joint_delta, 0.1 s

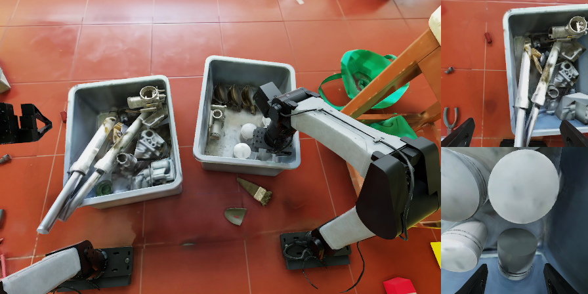R joints 22 100 70 -63 -1 34, 275 -195 80, -6 0 -100, -22 -98 1, 64. L joints 14 77 97 -85 7 10, 272 357 310, 43 -1 -90, 3 -100 2, 95. Camera 40 -2 719, 38 -7 -92, -8 -100 5

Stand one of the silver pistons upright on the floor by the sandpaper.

R498507494506498502501
